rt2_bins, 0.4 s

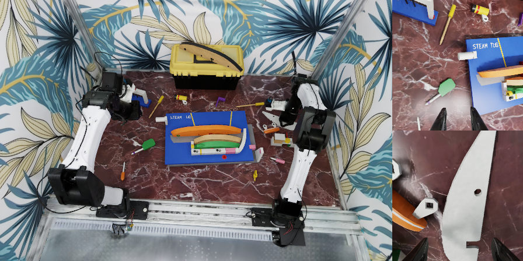R 446 -383 34, 0 0 -100, 93 -36 0, 67. L 313 259 224, 42 -23 -88, -2 -97 24, 26. Camera -179 10 979, 50 2 -87, 5 -100 1

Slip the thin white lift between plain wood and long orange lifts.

0 128 128 127 128 128 128 74 128 128 128 128 128 128 185
